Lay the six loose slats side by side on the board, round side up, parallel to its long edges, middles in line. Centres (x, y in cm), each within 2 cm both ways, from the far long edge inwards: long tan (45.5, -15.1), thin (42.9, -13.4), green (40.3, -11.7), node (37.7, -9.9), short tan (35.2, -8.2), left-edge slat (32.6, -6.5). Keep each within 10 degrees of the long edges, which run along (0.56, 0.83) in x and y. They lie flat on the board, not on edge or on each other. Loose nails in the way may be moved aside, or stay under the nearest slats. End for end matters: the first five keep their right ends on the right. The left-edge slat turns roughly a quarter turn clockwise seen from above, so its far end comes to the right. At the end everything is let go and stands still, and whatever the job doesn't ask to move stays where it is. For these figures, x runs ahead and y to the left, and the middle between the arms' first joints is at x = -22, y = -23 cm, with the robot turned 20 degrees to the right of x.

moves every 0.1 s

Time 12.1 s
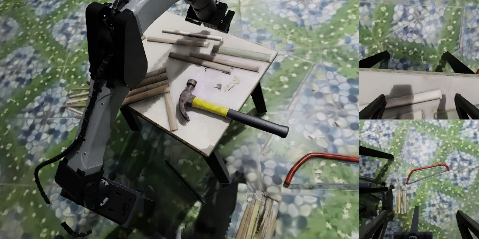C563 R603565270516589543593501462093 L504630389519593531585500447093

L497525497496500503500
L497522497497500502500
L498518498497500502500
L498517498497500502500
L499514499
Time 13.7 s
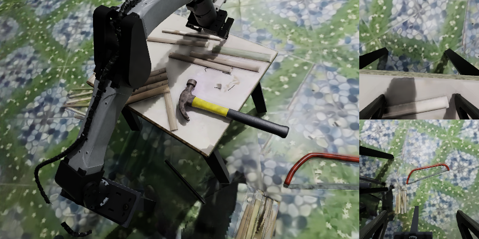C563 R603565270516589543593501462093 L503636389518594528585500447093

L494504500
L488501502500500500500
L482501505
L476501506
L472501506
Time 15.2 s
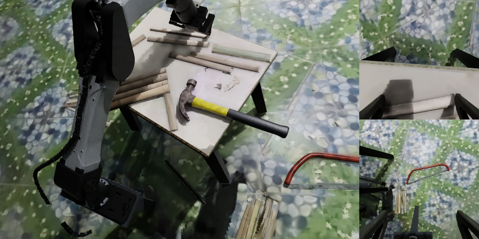C563 R603565270516589543593501462093 L490634395518594530586500449093

L488432506510483493500
L480447508507475494500
L473465507504469495500
L471479507502466496500
L470486505501465497500
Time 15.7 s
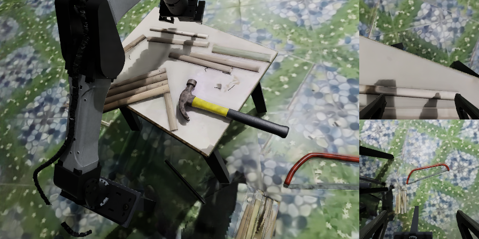C563 R603565270516589543593501462093 L483627397512593535596498474093

L476484504502471498500
L481485503503477498500
L489485501503485499500
L494485500503491499500
L497482501503495499500
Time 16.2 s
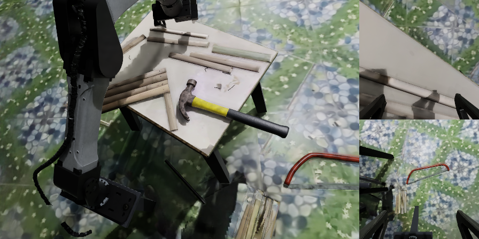C563 R603565270516589543593501462093 L476628398503593536600497500093

L498482501503497499500
L499482501503498500500
L499482501504499500500
L500482502504499500500
L501482502504500499500
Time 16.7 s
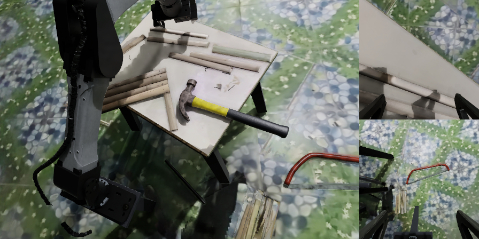C563 R603565270516589543593501462093 L475628398501593536600498502093

L501483502504500499500
L502484501503500499500
L502490500
L502498500
L502503499
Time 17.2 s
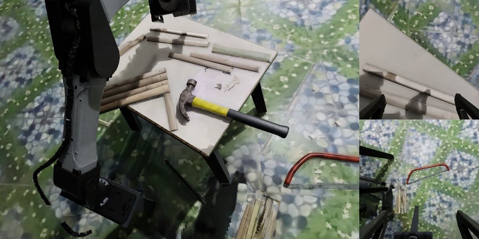C563 R603565270516589543593501462093 L475623398502592539600497503093

L501504499
L501504499
L501504499
L501504499
L500504500
L500504500
L500504500
L500503500
L500503500
L500503500
L501503500
L501503500
L500503500
L500503501
L499513501498501500500
L499522500496502501500
L499529499495502502500
L499532498494502502500
L499525498495501502500
L499517499497501501500
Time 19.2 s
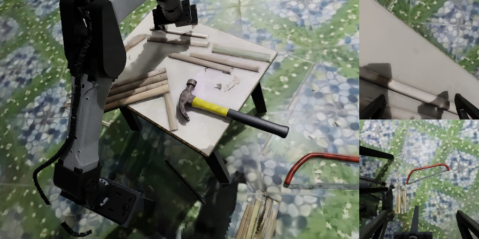C563 R603565270516589543593501462093 L475634397499594533600500503093

L499511499
L499508498498501500500
L499510498
L499512498
L499511498
L499511498
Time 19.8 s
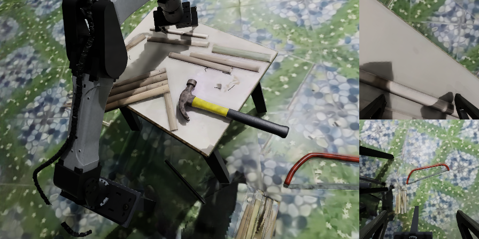C563 R603565270516589543593501462093 L475635397499595532600500503093

L499510498
L499510498
L499510497
L499510497
L499509498
L499506499
L499506497
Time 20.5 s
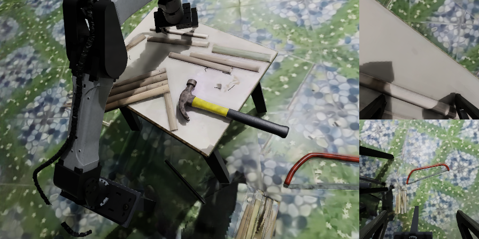C563 R603565270516589543593501462093 L475636397499594533600500502093

L498506497
L498506497
L500504499498505501500
L501502501498510501500
L502501502498514501500
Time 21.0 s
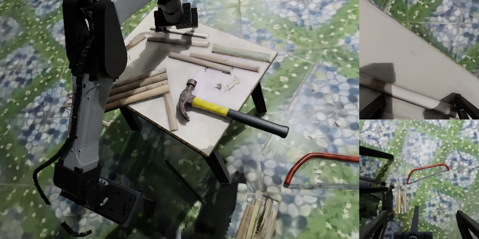C563 R603565270516589543593501462093 L475636398500594533600500499093

L503501503498516500500
L503501503498517500500
L504500503498518500500
L505500503498517500500
L504500502498516500500
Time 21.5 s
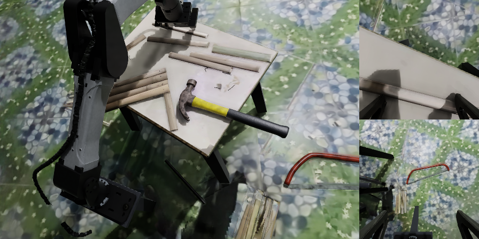C563 R603565270516589543593501462093 L476635401506594533598501478093

L504501500498513500500
L503501499498512500500
L502501499497510500500
L502502498497508500500
L501502497497506500500
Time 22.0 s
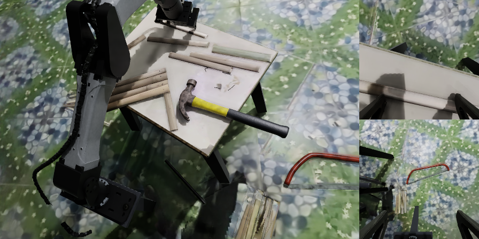C563 R603565270516589543593501462093 L477635402510594532594502467093

L500502496497504499500
L500502496497502499500
L500502496497502500500
L500502496497501500500
L500502496
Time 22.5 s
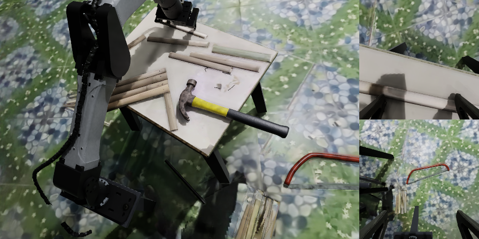C563 R603565270516589543593501462093 L477635402510594531594501465093

L500502496
L501502496
L501502496
L501502497
L501502497
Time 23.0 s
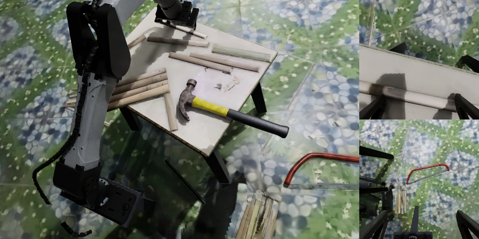C563 R603565270516589543593501462093 L477635402511595531593501464093

L501502497
L501502498
L501501498
L501501498
L501501499
L501501499
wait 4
L501486502503500498500
L502470504506500497500
L503453504509502497500
L503437504511504497500
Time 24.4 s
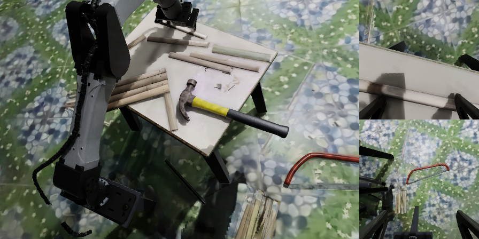C563 R603565270516589543593501462093 L477635401511595530593500464093

L501428503514514502460
L500421505518523506460
L499426503518537512461
L497438500516547517481
L496453495513556522490
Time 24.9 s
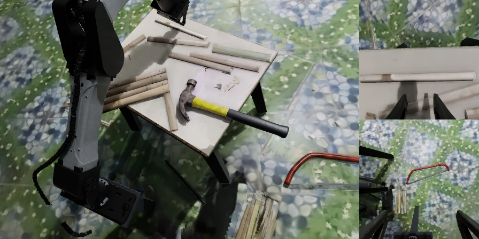C563 R603565270516589543593501462093 L476625396512596527575509435036

L496461492511563525500
L496470490509566525500
L495477490507568525500
L493486491505564523500
L492491493503560521500
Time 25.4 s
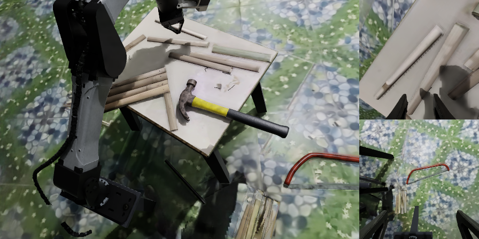C563 R603565270516589543593501462093 L475624388506599516506516401036

L493495497503548516500
L494495501503537513500
L496491505505524509500
L497487509507515506500
L499484511508509503500
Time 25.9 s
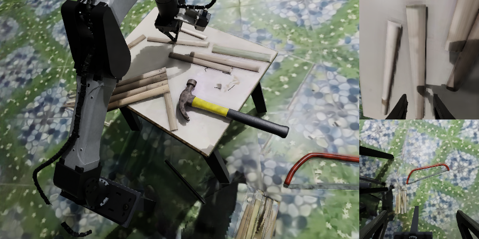C563 R603565270516589543593501462093 L474628385501600510470509405036

L499482512509506502500
L499482512509504502500
L499482512509503502500
L500481512509502501500
L500482511508502501500
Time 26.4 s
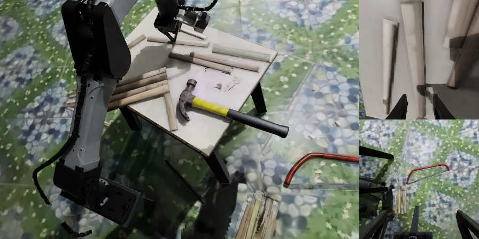C563 R603565270516589543593501462093 L473629385498599511466509406036

L501482510507501500500
L502482508506501499500
L502483507505500498500
L502487504504500498500
L502490503503500499500
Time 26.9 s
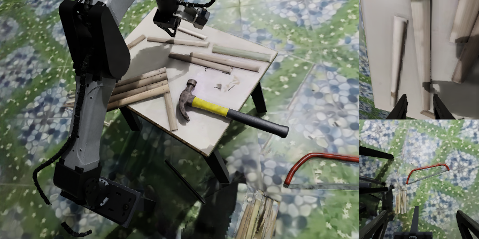C563 R603565270516589543593501462093 L473625387499599516465515407036

L501495501
hold
L500505498
L499505498
L499505498
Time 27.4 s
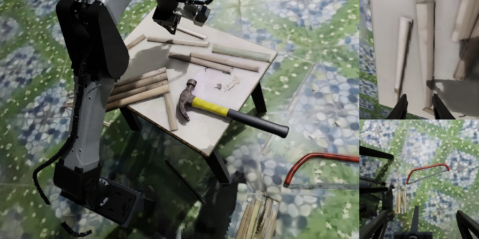C563 R603565270516589543593501462093 L474624388499598517465516408036

L499503498
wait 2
L499511499497498500500
L498520498495497501500
L497528497494497502500
L497536495492497503500
L496540495491498503500
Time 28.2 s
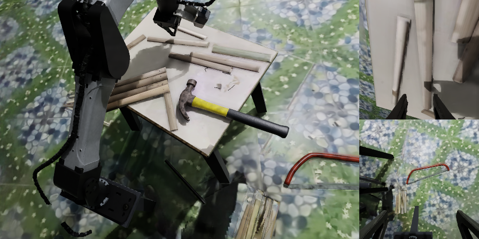C563 R603565270516589543593501462093 L474625387499599516466515407036

L496540494491498503500
L497533495493498503500
L497526495494498502500
L497525496494498502500
L497526495494498502500
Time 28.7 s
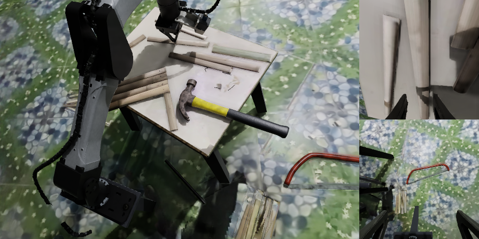C563 R603565270516589543593501462093 L473631387497599512466510407036

L497526495494498502500
L497523496495498502500
L497522495495498502500
L497522495495498502500
L497522495495498502500
L497521496495499502500
L497519496495499502500
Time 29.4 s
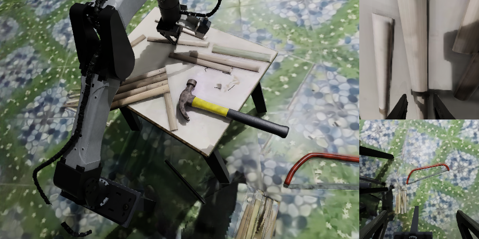C563 R603565270516589543593501462093 L473635386495599510466507406036

L498514497497499501500
L499505499
L499505498
L499505498498500500464
L499505498498500500464
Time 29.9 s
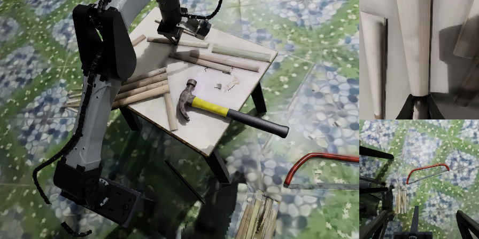C563 R603565270516589543593501462093 L473636386495600508467506406020

L499505499499500500482
L500505499499500500481
L500505498499500500481
L500505498
L500505499
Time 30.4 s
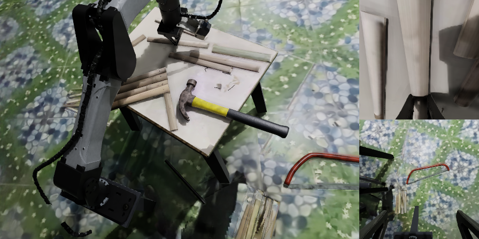C563 R603565270516589543593501462093 L473636386495600509467506406020

L500505499
L500505499
L500505499
L500505499
L500505499
L500505499
L501489501502501499490
L502473504505501497490
L504455508509501495490
L505437512514502493490
L510431521519507490490
L514428531523511488490
L517449540523515487490
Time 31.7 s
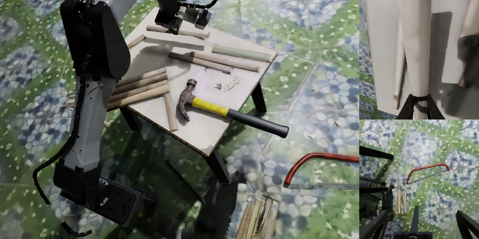C563 R603565270516589543593501462093 L475626390501598520463519409020

L517474545521518489490
L515490546519519490490
L513500546518520492490
L511506538515517494490
L510508530512515496490
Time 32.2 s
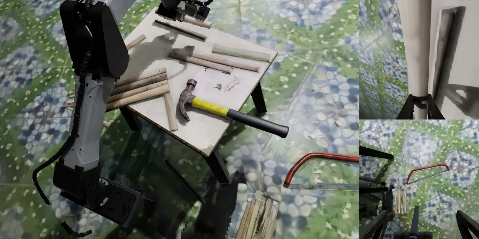C563 R603565270516589543593501462093 L479626402514593534450536421020

L508500520509510496490
L506492516508507496490
L504487512506504496490
L502486510505503497490
L501486509505502497490
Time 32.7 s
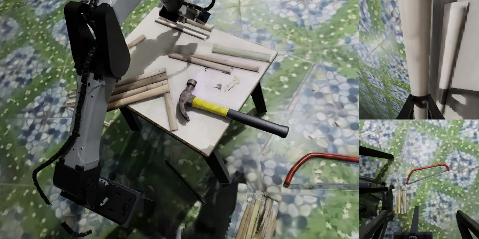C563 R603565270516589543593501462093 L481630405517592536444539427020

L501486509505502497490
L501486509505501497490
L500487507504501497490
L500488505503501498490
L501489503
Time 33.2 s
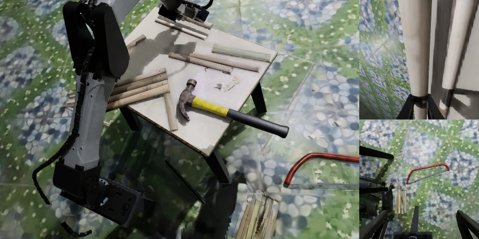C563 R603565270516589543593501462093 L480630407519590538444542428020

L502490502
L502490501
L502490502
L501491501
L501491501
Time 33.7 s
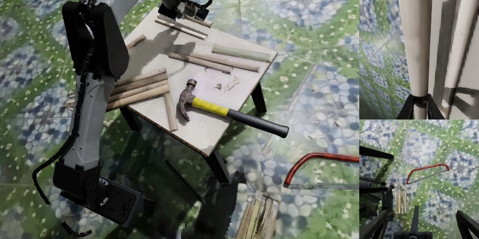C563 R603565270516589543593501462093 L481628407520590539444543429020

L501495499
L500495499
L500496499
L500496499
L500496499
L500497499
L500497499
hold
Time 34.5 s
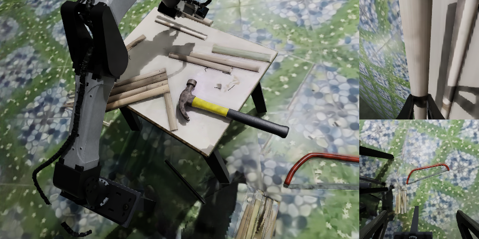C563 R603565270516589543593501462093 L481627407520590540444544429020

hold
L500505499
L500506499
L500506499
L500513498497500501490
L499520497496500501490
L499525497495500502490
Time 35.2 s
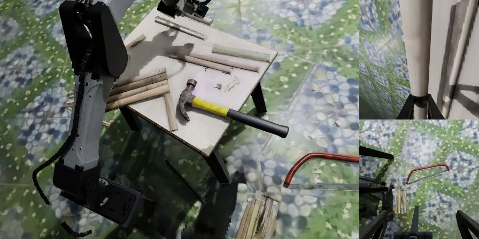C563 R603565270516589543593501462093 L481626407520589540444544430020

L499530497495500502490
L499532496495500502490
L499534497494500502490
L499534497494500502490
L500530498495500502490
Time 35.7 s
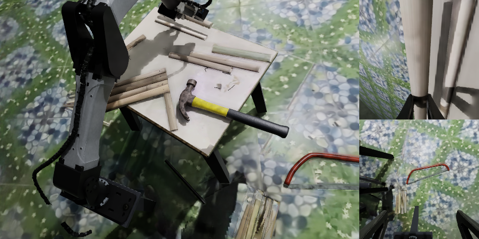C563 R603565270516589543593501462093 L480629407520590538444542429020

L500526498496500502490
L500523498496500501490
L499522499497499501490
L499522499497499501490
L500521499497500501490
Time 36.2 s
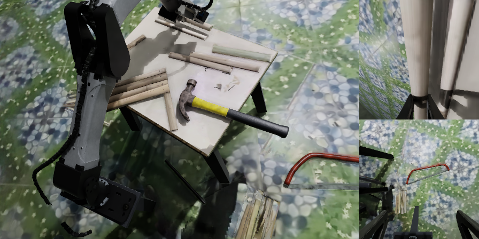C563 R603565270516589543593501462093 L480632406519591536444540428020

L500517499
L500509500
hold
hold
L501499501501500500514
L501499501501500500507
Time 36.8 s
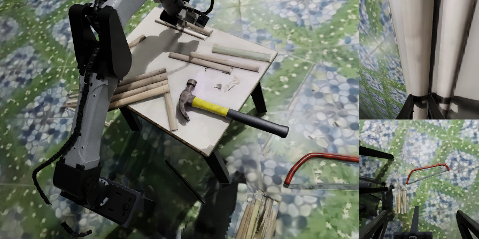C563 R603565270516589543593501462093 L480635406519592535444539428024

L500499501500499500506
L498501498
L499486500502499500500
L499471502504499499500
L503454501507499497500
L507437500509499495500
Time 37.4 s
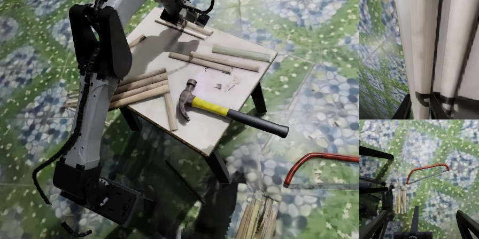C563 R603565270516589543593501462093 L481634407519591536444540428027

L524429489506496490516
L540427479503494485516
L561445460495492482509
L575462446487490480500
L577480434479488481500
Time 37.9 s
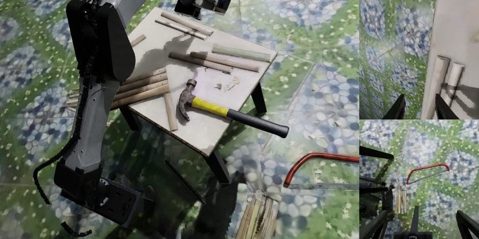C563 R603565270516589543593501462093 L499621396529590533456544422042

L573490428474485482500
L562497430473484486500
L552503433472483489500
L537505447476485493500
L526506460480487495500
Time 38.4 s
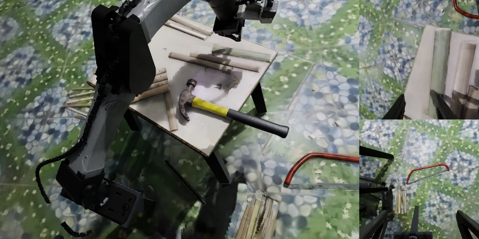C563 R603565270516589543593501462093 L522622372538591513472525408042

L513506477486491497500
L504503489491494498500
L500499496495496499500
L501495499498498498500
L501494499
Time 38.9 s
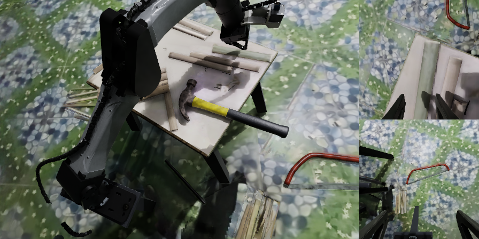C563 R603565270516589543593501462093 L525625366538592506479515403042

L501495499
L501495499
L501495500
L500495500
L500495501
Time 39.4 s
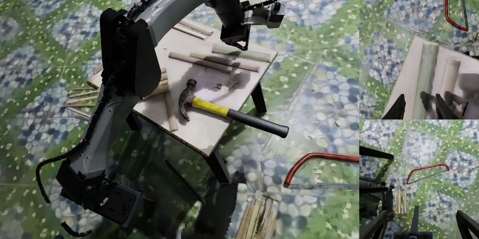C563 R603565270516589543593501462093 L526625365538592504479513403042

L500495502
L500492503
L500493503
L500493503
L500493502
L501493502
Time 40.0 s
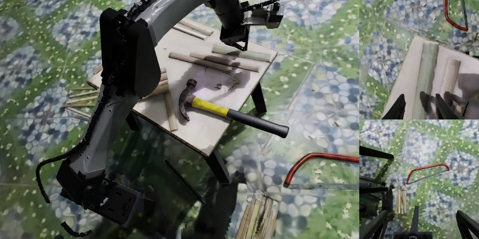C563 R603565270516589543593501462093 L525625365539592504479513403042

L501494501
L500494501
L501494500
L500495500
L500498500
hold
L499505499
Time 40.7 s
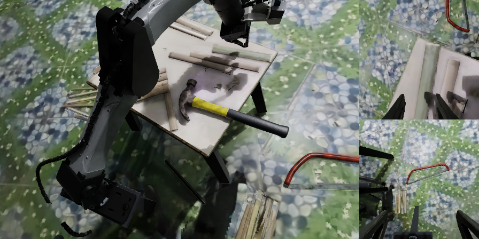C563 R603565270516589543593501462093 L526622366540591506480515403042

L499505499
L499505499
L499505499
L499505499
L498514499498500503500
L498523498496500504500
L497531497495500505500
L496539496494500506500
L495540496493500506500
L495537495494500506500
L496533496495500505500
